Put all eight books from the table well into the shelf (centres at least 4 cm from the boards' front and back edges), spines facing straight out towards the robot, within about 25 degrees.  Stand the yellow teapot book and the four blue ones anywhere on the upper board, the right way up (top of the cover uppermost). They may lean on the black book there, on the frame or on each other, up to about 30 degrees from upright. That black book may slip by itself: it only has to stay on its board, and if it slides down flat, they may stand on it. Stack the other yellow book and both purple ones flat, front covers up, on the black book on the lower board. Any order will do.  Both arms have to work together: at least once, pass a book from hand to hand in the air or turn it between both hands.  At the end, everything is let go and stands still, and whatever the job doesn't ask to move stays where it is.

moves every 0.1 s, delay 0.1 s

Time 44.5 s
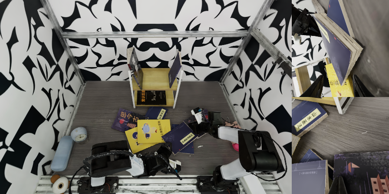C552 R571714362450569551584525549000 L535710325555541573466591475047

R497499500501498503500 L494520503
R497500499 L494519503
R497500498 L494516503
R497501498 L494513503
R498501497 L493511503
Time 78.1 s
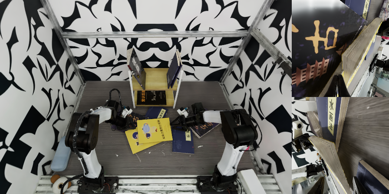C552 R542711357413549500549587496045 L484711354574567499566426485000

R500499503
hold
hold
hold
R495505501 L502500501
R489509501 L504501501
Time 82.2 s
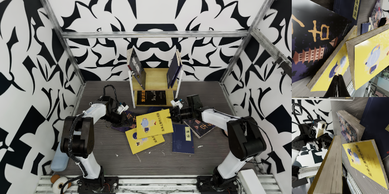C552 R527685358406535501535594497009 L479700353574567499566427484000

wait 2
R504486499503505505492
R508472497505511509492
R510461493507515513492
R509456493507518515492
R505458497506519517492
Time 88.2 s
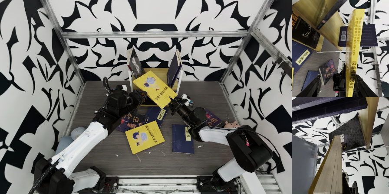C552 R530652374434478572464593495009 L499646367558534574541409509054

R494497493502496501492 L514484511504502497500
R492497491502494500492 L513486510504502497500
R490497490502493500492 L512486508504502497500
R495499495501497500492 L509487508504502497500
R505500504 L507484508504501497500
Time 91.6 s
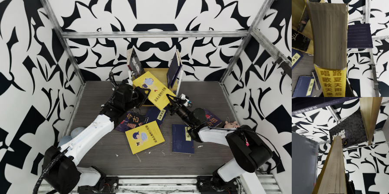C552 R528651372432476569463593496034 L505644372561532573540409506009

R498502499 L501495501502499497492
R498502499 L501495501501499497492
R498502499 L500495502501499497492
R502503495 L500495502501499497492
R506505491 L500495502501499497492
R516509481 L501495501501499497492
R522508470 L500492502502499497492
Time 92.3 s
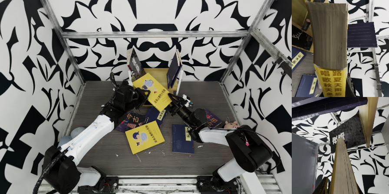C552 R531654371433478571464593495034 L505646372561533572540409507009

R525505463501496500500 L500489502503499497492
R514500470502495501500 L500489502503500497492
R500502480499493499500 L503475505508498499492
R488509489495491496500 L505460507513497501492
R485517492491491494500 L506449510517496502492
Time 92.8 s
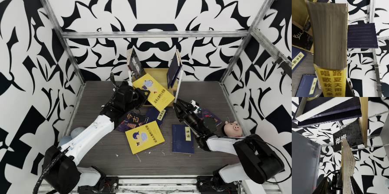C552 R540654364435476572463593499034 L505645373559532574540409507009

R483523493488490492494 L507439510519495504492
R483525494487491491494 L504440510519494506492
R483524494488491491500 L502447509517493507492
R482524495487491491500 L500452508517492511492
R482524496486491490500 L499454508516491514492
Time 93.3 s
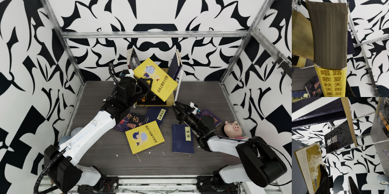C552 R539662365432489573471595487029 L508624376553516583544411489009

R483519495488491492500 L498466507512493512492
R483521494488491492494 L496470507511493515492
R482524493486490491494 L495475508511492518492
R480527494485490490494 L498483510510493523492
R479528493484489489500 L499489511509493525492
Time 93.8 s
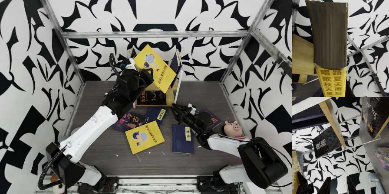C552 R537668367431505572480595475023 L508612379543511589560422481009

R479531492483489489495 L499500513507494527492
R479534491482489488500 L500507515506494528492
R479537491481490488495 L504512515506495529492
R479539490480490488500 L506514515507495529492
R480539489480490488495 L510513515508496528492
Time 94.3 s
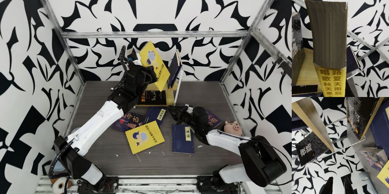C552 R533676368429523567493592461015 L509616385533517593582446481009

R482538489480490488500 L511510516509496527492
R482536489480490489500 L513505516511495526492
R482536488480490489500 L515501515513494525492
R482536486480490489500 L517497513514494524492
R482536485479490489500 L517496512515493523492
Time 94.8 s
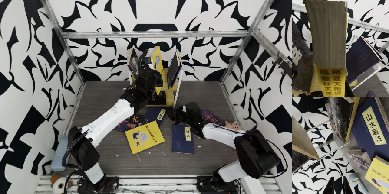C552 R530686370432543559507584446012 L515627391523521595596479482009

R484534484480491490495 L517494510515492521492
R485530484481492491495 L514493508514492518492
R487527483483492492500 L512492506513493515492
R488524483485493494496 L509490504511493512492
R489520483487493495500 L506490503509494510492
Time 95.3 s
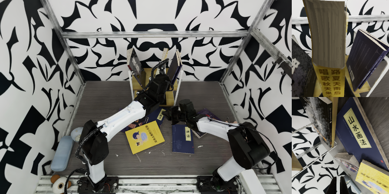C552 R527694371435558549517574435000 L522631393513513598599505486009

R489518483488494496500 L506492502507495508492
R489515484488494496500 L506494502506495507492
R489514485489494496500 L507495501506496506492
R489514485489494496500 L508496501506496506492
R490513485490494497500 L508495500505497505492
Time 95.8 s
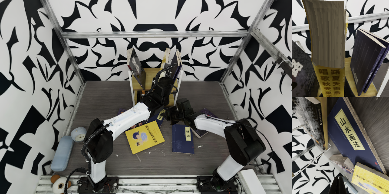C552 R526698371437564544521569431000 L524632394507508599599515492009

R491512484490495498500 L505495500503498504492
R492509484491495499500 L503494501502499502492
R492507484492496499500 L502493501
R492506485493496499500 L503493501
R491506486493496500500 L503493501
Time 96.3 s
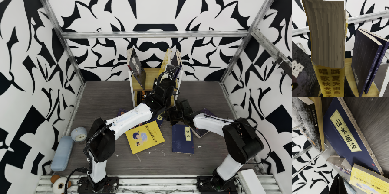C552 R526699370438566542523567429000 L525632394505506600598519494009

R493505487494496500500 L503494501
R496505490495497500500 L502496500
R498504493496499500500 L502499500
R498502497
hold
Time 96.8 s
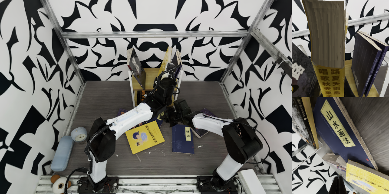C552 R524701367437569536526563427000 L525630394505505600598518494009

hold
hold
hold
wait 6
L502503508
L504505517
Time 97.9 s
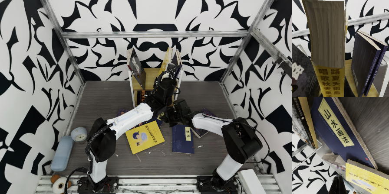C552 R524701367437569536526562426000 L526630394505505600598518494009

L506509525
L507513528
L505513528
L505511525
L507509518
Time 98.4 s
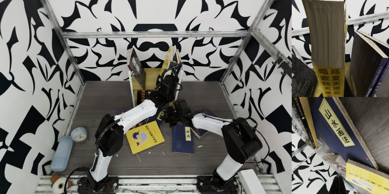C552 R524701367436568536526562426000 L529634403504505600598518495009

L509509513
L510510508
L511511506
L512512504
L512511504
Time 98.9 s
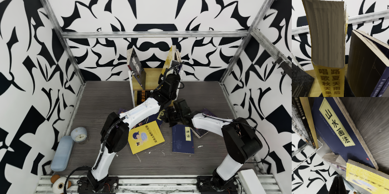C552 R524701367436568536526563426000 L533636407504504600598518495009

L512511502
L512510501
L511509500
L509508500
L507508501
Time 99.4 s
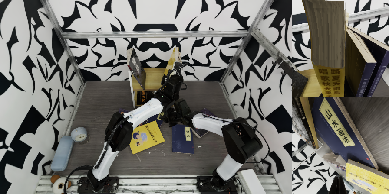C552 R524701367436568536526563426000 L537639407506504600598518494009

L507508501
L506508501
L505508500
L503507499
L503507499
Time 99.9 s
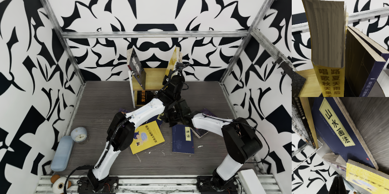C552 R524701367436568536526563426000 L538639408505504600598518495009

L503507499
L503507499
L503506500
L502506500
L502506500
L502504500
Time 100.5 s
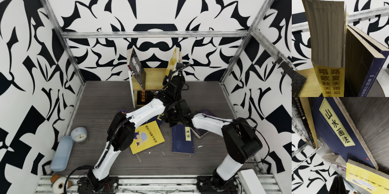C552 R524701367436568536526563426000 L538640408504504600598518495009

L502504500
L502504500
L502504500
L502504500
L502503500
L502503500
L501504500
L501503500
L501503500
L501503500
L500502500500500501515
L499500500500500501515
L499501500500500501513
